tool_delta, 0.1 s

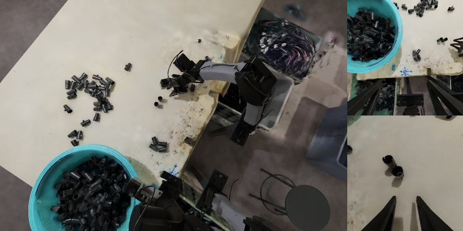R -17 808 277, -62 74 -26, -32 7 95, 42. L -59 532 -138, -39 89 24, 51 -1 86, 92. Camera 848, 0 98 18, 100 0 0

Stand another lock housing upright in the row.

R484509457465471539499 L500500500
